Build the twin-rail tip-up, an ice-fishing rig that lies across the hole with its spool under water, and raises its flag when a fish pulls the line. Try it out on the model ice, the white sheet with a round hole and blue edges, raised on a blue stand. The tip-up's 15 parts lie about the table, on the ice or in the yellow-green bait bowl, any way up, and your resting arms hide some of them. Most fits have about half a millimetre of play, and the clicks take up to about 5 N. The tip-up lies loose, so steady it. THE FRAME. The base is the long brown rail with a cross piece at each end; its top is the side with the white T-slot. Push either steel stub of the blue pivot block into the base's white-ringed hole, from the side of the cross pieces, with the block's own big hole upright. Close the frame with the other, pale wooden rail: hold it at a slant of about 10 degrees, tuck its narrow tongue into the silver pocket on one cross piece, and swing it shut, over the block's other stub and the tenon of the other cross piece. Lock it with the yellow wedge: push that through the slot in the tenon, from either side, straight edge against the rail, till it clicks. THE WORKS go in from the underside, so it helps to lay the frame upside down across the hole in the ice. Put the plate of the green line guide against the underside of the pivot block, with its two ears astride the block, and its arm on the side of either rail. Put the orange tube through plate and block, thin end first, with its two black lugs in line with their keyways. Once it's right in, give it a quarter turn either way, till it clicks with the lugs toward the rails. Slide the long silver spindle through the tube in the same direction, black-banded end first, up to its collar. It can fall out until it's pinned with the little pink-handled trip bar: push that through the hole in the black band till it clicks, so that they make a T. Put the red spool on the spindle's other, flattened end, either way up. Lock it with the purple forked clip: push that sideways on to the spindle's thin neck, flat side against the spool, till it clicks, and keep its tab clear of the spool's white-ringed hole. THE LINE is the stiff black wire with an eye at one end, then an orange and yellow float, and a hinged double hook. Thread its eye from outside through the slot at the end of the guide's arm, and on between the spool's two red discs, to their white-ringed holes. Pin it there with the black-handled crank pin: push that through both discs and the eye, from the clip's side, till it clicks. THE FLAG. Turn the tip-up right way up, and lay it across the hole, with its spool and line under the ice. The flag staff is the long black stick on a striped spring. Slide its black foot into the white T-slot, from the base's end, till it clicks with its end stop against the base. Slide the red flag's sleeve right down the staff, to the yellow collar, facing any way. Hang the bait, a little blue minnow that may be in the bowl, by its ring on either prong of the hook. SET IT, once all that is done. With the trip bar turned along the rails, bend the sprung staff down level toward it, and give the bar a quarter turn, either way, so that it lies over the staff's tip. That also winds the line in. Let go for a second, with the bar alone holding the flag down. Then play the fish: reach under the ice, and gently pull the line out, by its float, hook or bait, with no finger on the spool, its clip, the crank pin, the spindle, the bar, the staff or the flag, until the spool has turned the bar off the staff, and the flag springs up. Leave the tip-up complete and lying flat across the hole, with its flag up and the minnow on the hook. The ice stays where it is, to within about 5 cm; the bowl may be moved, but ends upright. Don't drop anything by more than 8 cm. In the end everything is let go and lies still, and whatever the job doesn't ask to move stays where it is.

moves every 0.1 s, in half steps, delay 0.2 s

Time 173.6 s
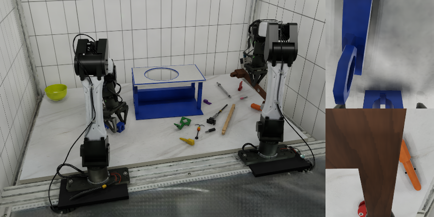C529 R601635549500600500593500536012 L454666511522597488548500588053

L500496502500500500460
L500496502500500500460
hold
hold
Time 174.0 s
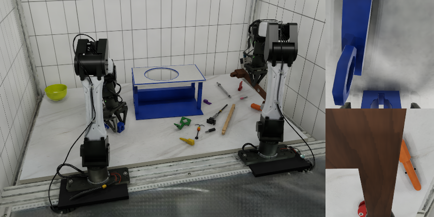C529 R601635549500600500593500536012 L454666511522597487548500588053

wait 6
L498474502
L498452502502502500490
L505444489510508508490
L512444474517514514490
L521458462526520522490
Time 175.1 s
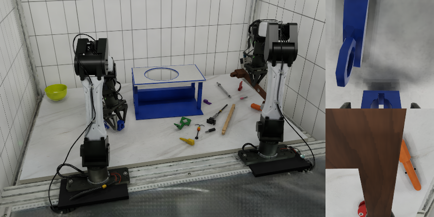C529 R601635549500600500593500536012 L454663512522597488548500588053

L524476456533522528490
L523494468536522531490
L520500486542522532490
L521496507548520531490
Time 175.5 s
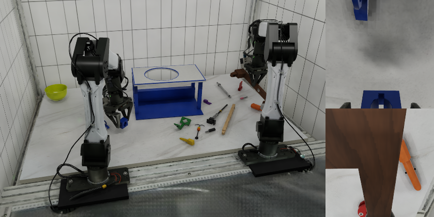C529 R601635549500600500593500536012 L459658505513599495558497581053

L524494514550518532490
L524492520553518530490
L525490524553516530490
L527488527553516528490
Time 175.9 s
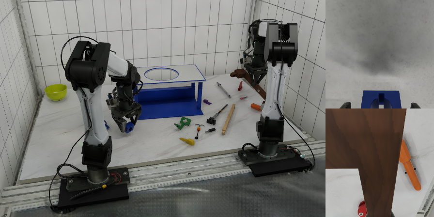C529 R601635549500600500593500536012 L467659500498599512573493568053

L528486529555516529490
L531482534555516527490
L533480534558516525490
L534476538558514523490
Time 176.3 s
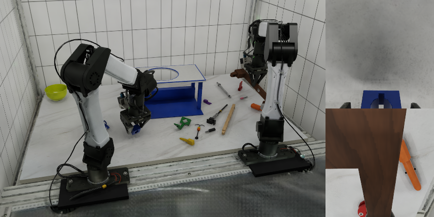C529 R601635549500600500593500536012 L473660498488594531583493555053

L536476539558516523490
L538474541558516523490
L540476542558516523490
L544480543556516525490
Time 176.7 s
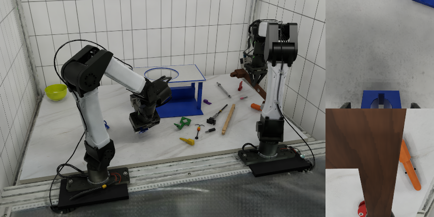C529 R601635549500600500593500536012 L481659500483584552591492542053

L548478543556516525490
L550478550554516524490
L548478552552516522490
L531476546542510515490
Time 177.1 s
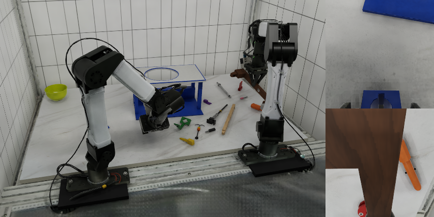C529 R601635549500600500593500536012 L490660504481570569596497529053

L522482540537506510490
L517488535531504507490
L514494528525504506490
L508498520521502505490
